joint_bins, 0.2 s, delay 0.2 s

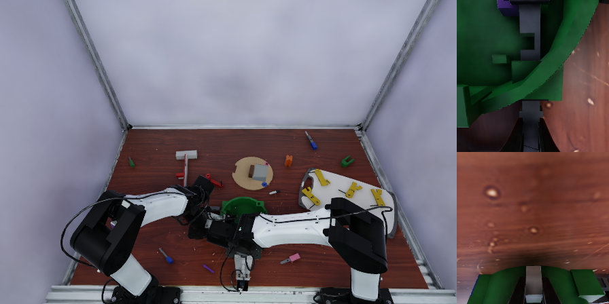R joints 72 109 70 -47 15 -105, 147 18 36, 26 -1 -97, 6 100 1, 14. L joints -30 90 43 -35 15 61, 209 134 21, -1 -28 -96, -100 5 -1, 16. Camera -155 47 862, 66 2 -75, 1 -100 -2

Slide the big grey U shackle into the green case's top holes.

128 128 128 128 128 128 0 125 129 130 129 128 125 0
